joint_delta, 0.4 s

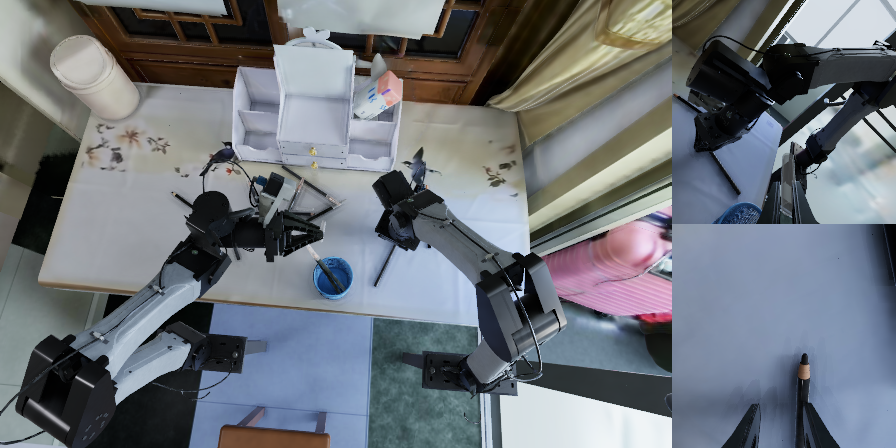R joints 32 108 71 -48 3 56, 305 -129 22, 10 0 -100, -40 -92 -4, 30. L joints -23 71 34 28 61 -35, 233 48 241, 8 -99 -7, -73 -11 68, 10. Camera 51 0 885, 30 2 -95, 8 -100 0

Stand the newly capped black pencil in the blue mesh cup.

R500499480501501503500 L500500500500500500495
